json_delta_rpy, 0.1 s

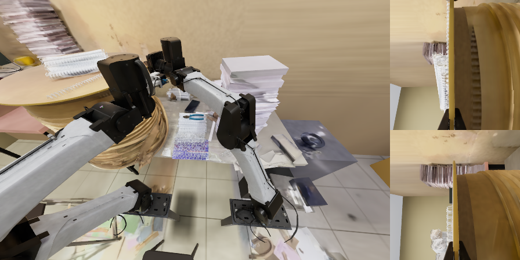R 471 259 402, 53 85 0, -1 1 -100, 5. L 291 268 404, 75 66 -2, -2 0 -100, 5. Camera -66 -4 566, 66 8 -74, 7 -100 -3

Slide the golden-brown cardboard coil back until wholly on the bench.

{"right": {"position": {"x": 0.9, "y": 0.3, "z": -0.2}, "grip": 0.00}, "left": {"position": {"x": 0.8, "y": -0.1, "z": -0.1}, "rotation": {"roll": 0.0, "pitch": 0.0, "yaw": 0.2}, "grip": 0.00}}
